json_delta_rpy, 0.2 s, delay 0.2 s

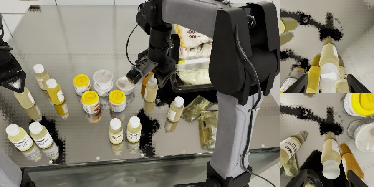R 347 -106 111, -3 -1 -100, 76 65 -3, 66. L 349 327 112, -2 -1 -100, 80 60 -2, 65. Camera -98 16 580, 63 -12 -77, -11 -99 6

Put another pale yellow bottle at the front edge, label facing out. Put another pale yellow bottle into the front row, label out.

{"right": {"position": {"x": 0.1, "y": -0.3, "z": -4.6}}, "left": {"position": {"x": 0.2, "y": 0.0, "z": -4.6}, "grip": 0.72}}
